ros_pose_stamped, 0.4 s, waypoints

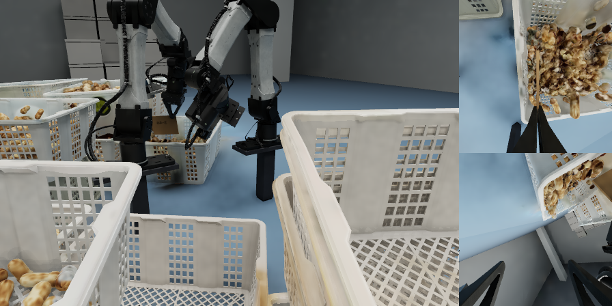R 111 -106 287, 75 -47 -46, 65 64 42, 94. L 266 7 264, 25 6 -97, 79 -59 17, 2. Camera -765 370 486, 82 -47 -32, -50 -87 0
right_pose: {position: {x: 0.1114, y: -0.1061, z: 0.2869}, orientation: {x: 0.426, y: 0.742, z: -0.016, w: 0.517}}
right_gripper: {position: 0.0936}
left_pose: {position: {x: 0.2661, y: 0.0067, z: 0.2639}, orientation: {x: 0.881, y: 0.455, z: 0.126, w: 0.029}}
left_gripper: {position: 0.0020}

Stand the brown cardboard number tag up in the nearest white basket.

right_pose: {position: {x: 0.1114, y: -0.1062, z: 0.2869}, orientation: {x: 0.427, y: 0.742, z: -0.016, w: 0.518}}
right_gripper: {position: 0.0939}
left_pose: {position: {x: 0.2735, y: 0.0158, z: 0.2659}, orientation: {x: 0.878, y: 0.452, z: 0.157, w: 0.019}}
left_gripper: {position: 0.0000}
